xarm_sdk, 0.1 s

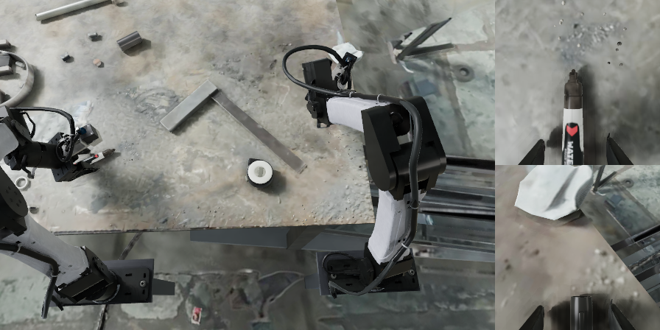R 474 -269 16, 59 -38 -71, -56 -83 -1, 51. L 301 365 17, 21 -47 -86, -90 -43 2, 49. Camera -35 -13 881, 34 -2 -94, -4 -100 1
right.set_servo_cartesian([473.5, -268.8, 16.0, -178.9, -44.8, -34.6])
right.set_gripper_position(473)
left.set_servo_cartesian([301.3, 364.9, 16.8, 179.0, -30.8, -64.2])
left.set_gripper_position(454)

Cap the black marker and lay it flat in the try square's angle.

right.set_servo_cartesian([469.7, -270.6, 12.3, -180.7, -44.2, -33.0])
right.set_gripper_position(466)
left.set_servo_cartesian([300.0, 368.2, 15.2, 179.3, -30.0, -64.4])
left.set_gripper_position(460)
